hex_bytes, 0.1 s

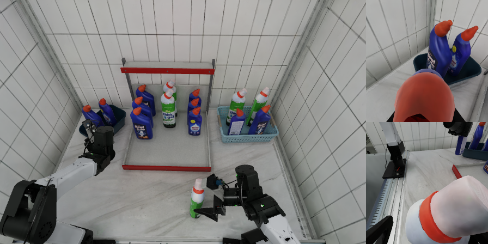R 54 705 254, -93 35 13, 15 3 99, 91. L -392 714 527, -58 35 74, 78 -3 63, 39. Camera 900, 0 76 65, 100 0 0

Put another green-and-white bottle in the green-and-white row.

7FA80280080180D80501A7888018227F87F8802FFF
